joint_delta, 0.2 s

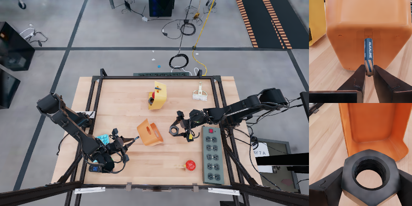R joints 6 79 26 19 -8 -5, -66 -103 105, -23 80 -55, 96 28 0, 54. L joints -46 92 47 -16 -59 -57, -129 132 136, 41 -79 -45, -89 -46 1, 9. Camera -254 1 924, 41 1 -91, 1 -100 -1

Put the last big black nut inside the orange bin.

R439617530579409436458 L500500500500500500491
